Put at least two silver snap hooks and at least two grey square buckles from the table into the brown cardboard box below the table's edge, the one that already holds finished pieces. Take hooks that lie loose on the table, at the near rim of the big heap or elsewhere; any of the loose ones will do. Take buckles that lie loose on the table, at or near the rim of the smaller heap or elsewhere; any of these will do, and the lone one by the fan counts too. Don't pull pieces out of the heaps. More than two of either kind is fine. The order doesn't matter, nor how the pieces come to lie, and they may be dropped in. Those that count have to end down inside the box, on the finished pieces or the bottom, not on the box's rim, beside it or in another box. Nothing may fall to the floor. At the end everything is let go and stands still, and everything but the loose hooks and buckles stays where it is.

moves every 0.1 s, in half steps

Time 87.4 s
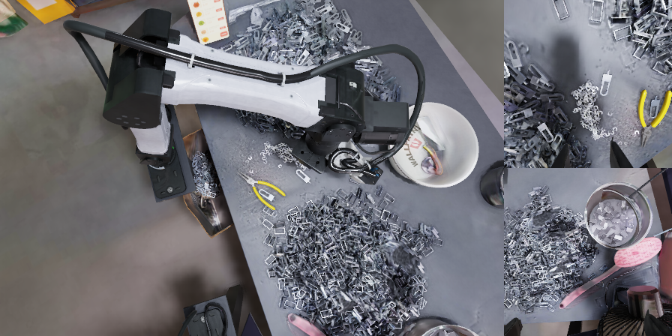C579 R557610197542590514528501404092 L537658291504600498439501421030

L504590476506544516500
L498568477502526507500
L494554474501514502500
L492550473501508502500
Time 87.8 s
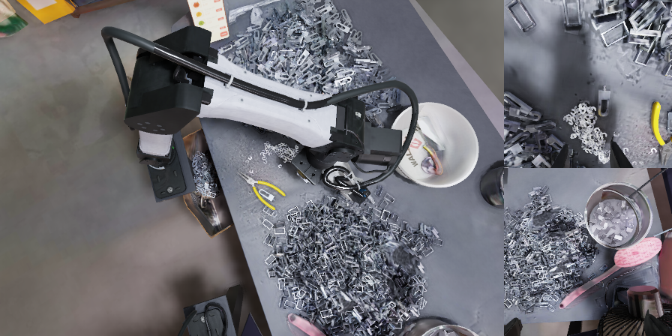C579 R557610197542590514528501404092 L537670288501600500429501430030

L493536480
L493522488
L498510493
L500508494
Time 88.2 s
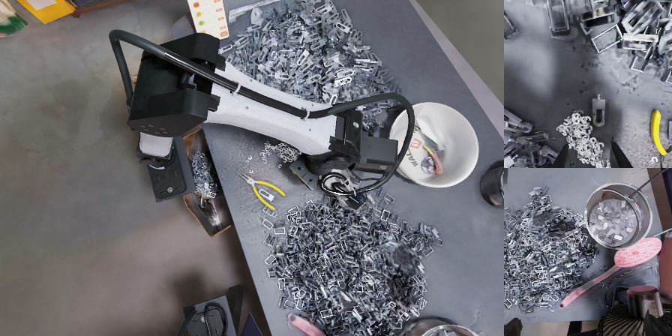C579 R557610197542590514528501404092 L537673286500600500427500431030

L497508495
L497508495
L497506495
L497506495
L499506496
L499506496
L499506496
L499506496
L499506496
L499504496
hold
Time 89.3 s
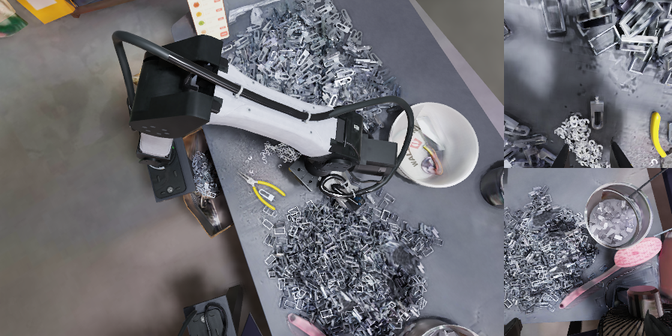C579 R557610197542590514528501404092 L537673286499600501427500432030

hold
hold
hold
L499514496500496500500
L498528491
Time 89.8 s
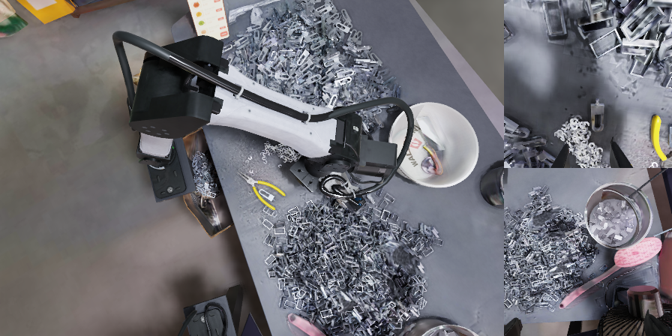C579 R557610197542590514528501404092 L537675285500600500427501431030

L495538488
L493540486500496502500
L496536491
L495532497
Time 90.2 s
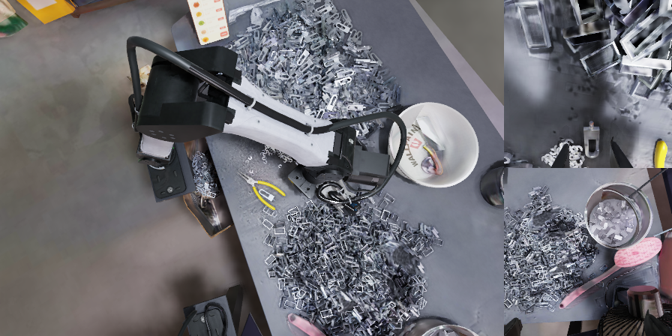C579 R557610197542590514528501404092 L537681283501600500428501430030

L496524501
L496518501
L498508500
hold
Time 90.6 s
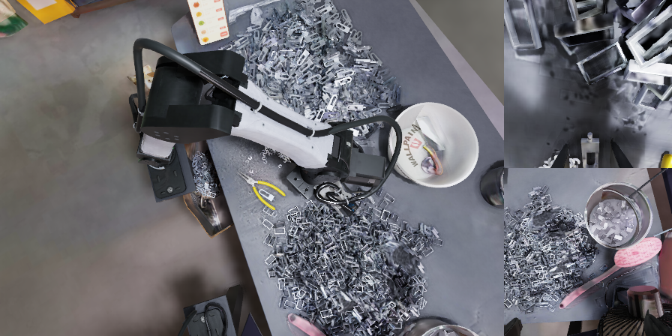C579 R557610197542590514528501404092 L536684283500600501429500430030

hold
hold
L500502500500498502471
L500502500500498502471
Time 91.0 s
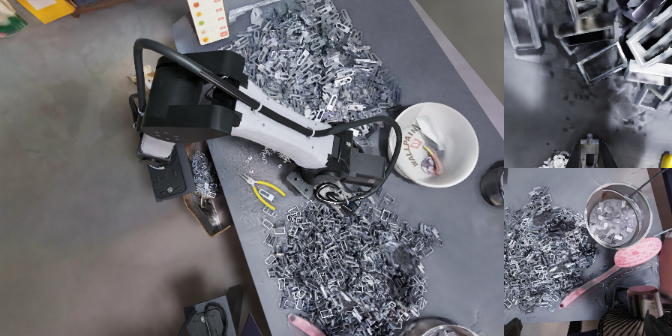C579 R557610197542590514528501404092 L536684283500600501429500430013

L500500500500500500488
L500500500500500500488
L500500500500500500488
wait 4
L511478499499500496490
L522456495498500491490
L476430482498498493490
L434406467498496493490
